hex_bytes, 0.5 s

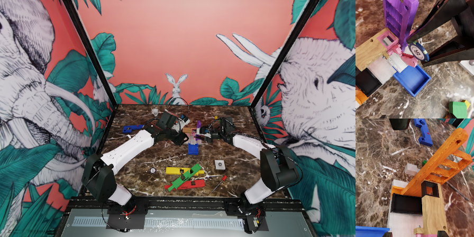R 123 716 478, -86 43 27, 6 -45 89, 39. L 39 667 431, 60 72 35, 65 -20 -73, 53. Camera 874, 1 77 64, 100 -1 0

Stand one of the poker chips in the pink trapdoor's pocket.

7A77A583C8828088D2BD3800800800800800800729
